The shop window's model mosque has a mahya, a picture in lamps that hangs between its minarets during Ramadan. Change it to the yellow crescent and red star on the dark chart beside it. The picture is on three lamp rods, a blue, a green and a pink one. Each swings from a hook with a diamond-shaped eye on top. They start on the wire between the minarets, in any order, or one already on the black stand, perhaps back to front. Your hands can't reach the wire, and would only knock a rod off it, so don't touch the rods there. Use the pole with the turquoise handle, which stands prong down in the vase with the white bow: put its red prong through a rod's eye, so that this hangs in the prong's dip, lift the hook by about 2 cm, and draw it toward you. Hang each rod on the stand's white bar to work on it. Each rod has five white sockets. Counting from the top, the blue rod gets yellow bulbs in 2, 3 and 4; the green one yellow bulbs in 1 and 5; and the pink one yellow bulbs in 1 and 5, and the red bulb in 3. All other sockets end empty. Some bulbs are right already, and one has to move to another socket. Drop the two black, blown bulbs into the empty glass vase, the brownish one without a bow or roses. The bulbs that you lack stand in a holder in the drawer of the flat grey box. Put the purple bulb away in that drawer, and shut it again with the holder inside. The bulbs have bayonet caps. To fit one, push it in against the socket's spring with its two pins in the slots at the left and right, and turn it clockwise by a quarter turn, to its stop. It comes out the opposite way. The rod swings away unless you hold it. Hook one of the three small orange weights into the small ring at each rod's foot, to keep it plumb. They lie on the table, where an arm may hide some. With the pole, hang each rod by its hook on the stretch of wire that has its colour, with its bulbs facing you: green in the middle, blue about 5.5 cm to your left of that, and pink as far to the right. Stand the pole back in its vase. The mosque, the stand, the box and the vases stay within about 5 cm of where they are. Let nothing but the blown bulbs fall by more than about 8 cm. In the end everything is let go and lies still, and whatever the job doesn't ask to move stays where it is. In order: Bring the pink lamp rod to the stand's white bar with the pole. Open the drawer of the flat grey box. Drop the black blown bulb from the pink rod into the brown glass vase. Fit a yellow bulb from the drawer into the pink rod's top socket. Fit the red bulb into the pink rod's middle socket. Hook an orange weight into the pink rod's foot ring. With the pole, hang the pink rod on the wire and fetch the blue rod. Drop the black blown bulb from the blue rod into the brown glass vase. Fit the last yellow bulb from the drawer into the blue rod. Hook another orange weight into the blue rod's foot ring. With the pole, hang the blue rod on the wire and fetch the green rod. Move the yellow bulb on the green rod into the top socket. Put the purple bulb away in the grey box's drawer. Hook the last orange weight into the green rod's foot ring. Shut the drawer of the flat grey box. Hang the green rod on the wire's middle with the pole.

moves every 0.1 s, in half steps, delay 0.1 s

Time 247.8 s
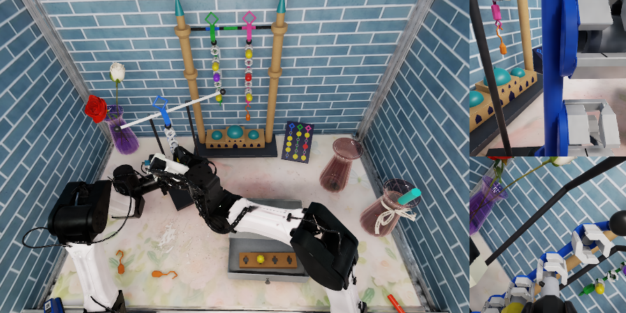C550 R454637374452498588560427531021 L449676387589501546546503411019

R509498484 L499502504
R511492485 L499502504
R509486484
R508480486
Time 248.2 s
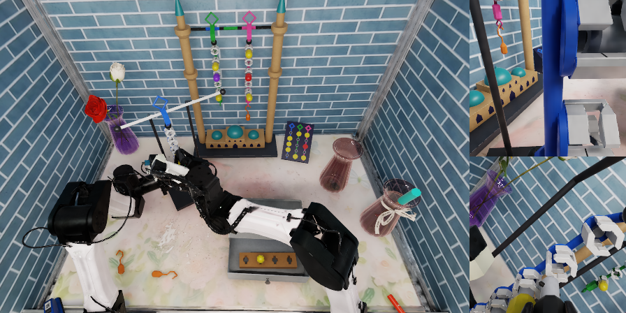C550 R454640374452501588558426533021 L449676387589501546546502411019

R506470487
R504476493
R502488499
hold
